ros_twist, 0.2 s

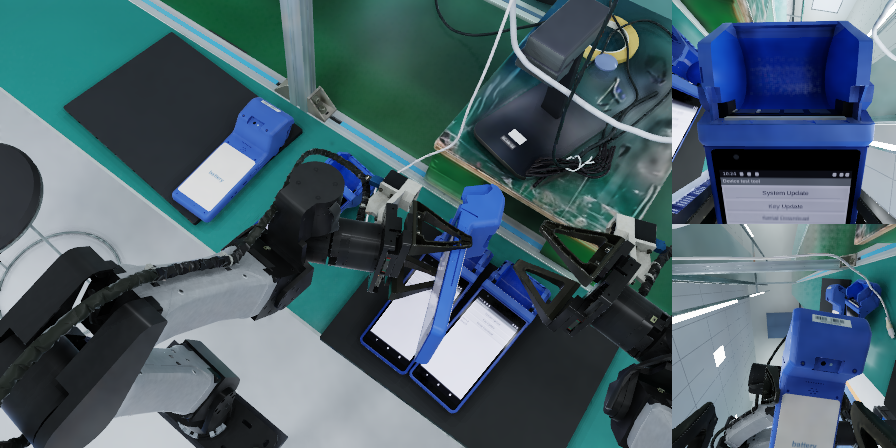R 351 2 229, 9 100 0, -2 0 -100, 93. L 297 76 198, 51 -85 -11, 18 -2 98, 81. Camera -9 7 811, 37 29 -88, 62 -79 0

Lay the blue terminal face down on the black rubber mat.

right_twist: {linear: {x: 0.000, y: 0.000, z: 0.000}, angular: {x: 0.00, y: 0.00, z: 0.00}}
right_gripper: {position: 0.093}
left_twist: {linear: {x: 0.003, y: 0.004, z: -0.001}, angular: {x: 0.00, y: 0.01, z: 0.02}}
left_gripper: {position: 0.065}
